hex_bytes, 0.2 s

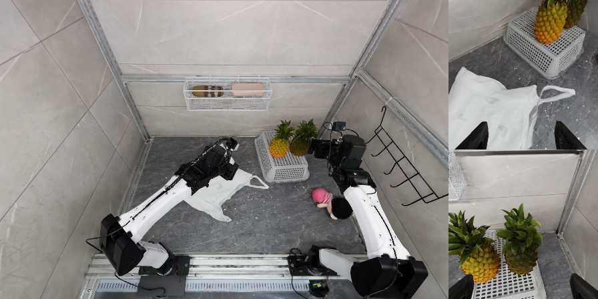R 408 547 514, 8 32 95, 100 0 -9, 92. L 33 611 447, 50 58 64, 78 1 -62, 62. Camera 897, 0 76 65, 100 -1 0

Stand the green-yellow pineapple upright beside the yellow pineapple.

8047F980180080080000080080080080080080055E
